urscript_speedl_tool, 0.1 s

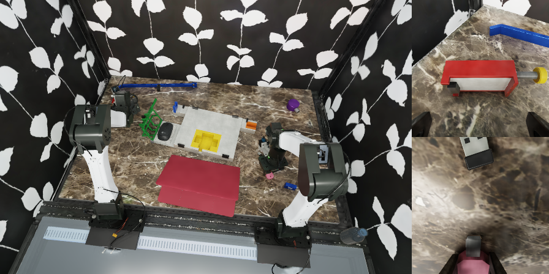R 280 895 402, 1 100 -7, 97 0 25, 30. L -390 866 725, -38 55 74, 89 1 46, 94. Camera 909, 1 84 54, 100 -2 0

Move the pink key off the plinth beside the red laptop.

speedl(in_tool([0.000, 0.000, 0.000, 0.00, 0.00, 0.00]), a=5) # right
rq_move(186) # right
speedl(in_tool([0.000, 0.000, 0.000, 0.00, 0.00, 0.00]), a=5) # left
rq_move(5) # left
